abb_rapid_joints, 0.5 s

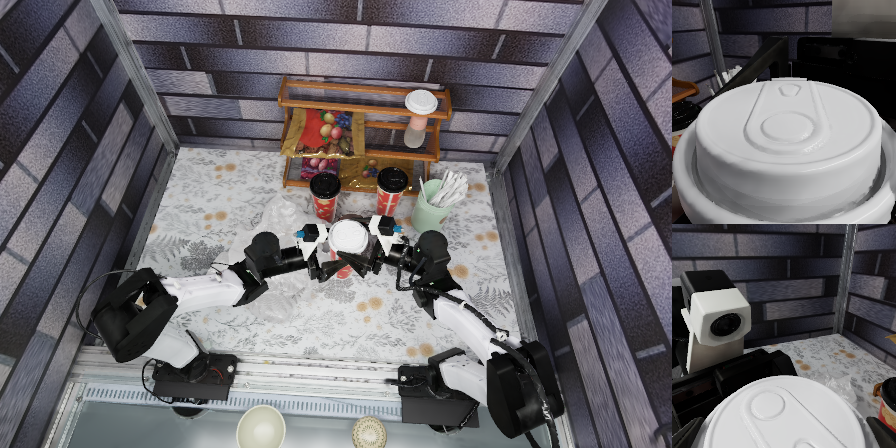R joints 24 64 30 36 -49 0, 252 -60 279, 32 95 1, 95 -32 0, 91. L joints -44 83 34 48 26 0, 248 -41 238, 34 -94 -2, -94 -34 0, 78. Camera -161 -34 1002, 53 1 -85, 6 -100 2
T_ROB_R: MoveAbsJ [23.9,64.4,29.7,35.6,-48.6,0.2], vmax, fine, tool0;
T_ROB_R: g_MoveTo 90.5;
T_ROB_L: MoveAbsJ [-44.1,83.0,33.8,48.1,25.6,0.1], vmax, fine, tool0;
T_ROB_L: g_MoveTo 78.2;

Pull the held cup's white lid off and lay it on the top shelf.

T_ROB_R: MoveAbsJ [22.0,61.7,32.6,47.2,-49.2,1.0], vmax, fine, tool0;
T_ROB_R: g_MoveTo 87.3;
T_ROB_L: MoveAbsJ [-43.8,84.7,31.7,39.4,25.4,-0.1], vmax, fine, tool0;
T_ROB_L: g_MoveTo 76.1;
